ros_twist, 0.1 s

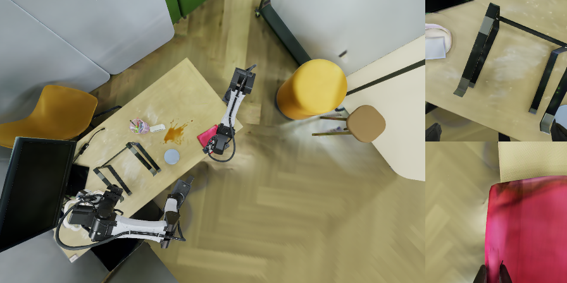R -70 -3 56, -6 34 -94, 87 -45 -22, 10. L 274 442 322, 46 0 -89, -1 -100 -1, 92. Camera -45 27 1145, 2 -4 -100, -88 -48 0

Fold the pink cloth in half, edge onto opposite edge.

right_twist: {linear: {x: 0.074, y: -0.035, z: 0.078}, angular: {x: 0.44, y: 0.87, z: 0.00}}
right_gripper: {position: 0.004}
left_twist: {linear: {x: 0.000, y: 0.000, z: 0.000}, angular: {x: 0.00, y: 0.00, z: 0.00}}
left_gripper: {position: 0.092}
